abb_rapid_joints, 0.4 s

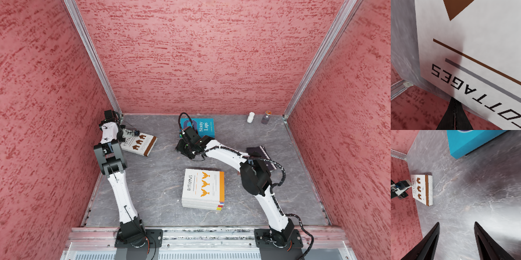R joints 47 132 113 -32 -3 64, 402 137 86, 38 48 -79, -16 -81 -56, 58. L joints 22 146 127 -48 4 107, 548 509 16, 39 8 -92, -92 -4 -39, 0. Camera -139 71 925, 63 -1 -77, 0 -100 1
T_ROB_R: MoveAbsJ [46.8,132.4,112.6,-32.3,-3.3,63.9], vmax, fine, tool0;
T_ROB_R: g_MoveTo 57.7;
T_ROB_L: MoveAbsJ [21.9,146.4,126.9,-47.7,4.2,107.2], vmax, fine, tool0;
T_ROB_L: g_MoveTo 0.0;

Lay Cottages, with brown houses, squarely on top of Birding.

T_ROB_R: MoveAbsJ [46.7,132.2,109.9,-29.7,-3.5,63.7], vmax, fine, tool0;
T_ROB_R: g_MoveTo 57.0;
T_ROB_L: MoveAbsJ [13.5,132.4,104.5,-45.1,9.8,98.5], vmax, fine, tool0;
